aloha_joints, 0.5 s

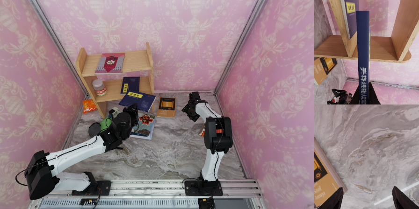R joints 3 111 82 -37 -1 47, 453 -283 69, 39 2 -92, -63 -72 -28, 71. L joints -49 76 54 14 -39 -96, 349 67 304, 98 -16 -12, 12 -1 99, 11. Camera -123 -57 885, 64 0 -77, 0 -100 0
[-0.847, 1.333, 0.939, 0.244, -0.677, -1.676, 0.12, 0.053, 1.943, 1.426, -0.647, -0.011, 0.812, 0.78]

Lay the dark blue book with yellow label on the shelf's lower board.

[-0.541, 1.767, 1.415, 0.206, -0.649, -1.703, 0.00, 0.222, 2.356, 1.860, -0.219, 0.219, 0.373, 0.69]
